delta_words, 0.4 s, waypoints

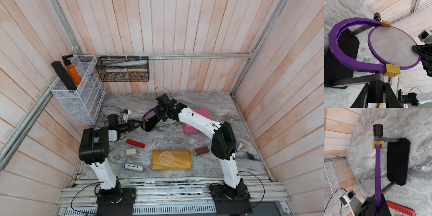R -36 714 545, -42 73 54, 60 67 -44, 6. L -146 785 510, 87 22 45, 36 -90 -26, 24. Camera 895, -1 78 63, 100 1 0

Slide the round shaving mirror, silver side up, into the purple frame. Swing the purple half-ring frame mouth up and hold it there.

R left 18 down 24 away 12 tipaway 0 close 6 L close 24
